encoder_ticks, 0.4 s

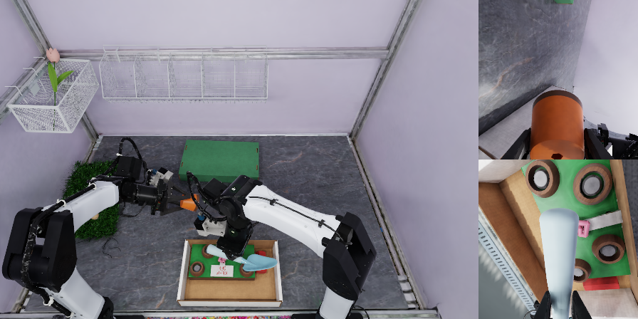R joints 52 99 85 -79 -14 -15, 158 -40 129, -21 12 -97, 88 -40 -25, 19. L joints -7 96 61 -30 62 -33, 323 110 138, 8 -90 -42, 14 -41 90, 46. Camera -128 -54 864, 65 -1 -76, -1 -100 0
2636,3175,3018,1154,1894,1878,19,1968,3139,2737,1705,2755,1678,46

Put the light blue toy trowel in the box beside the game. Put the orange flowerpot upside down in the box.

2715,3236,3034,1184,1799,1790,8,1879,3204,2603,2315,2855,1300,36
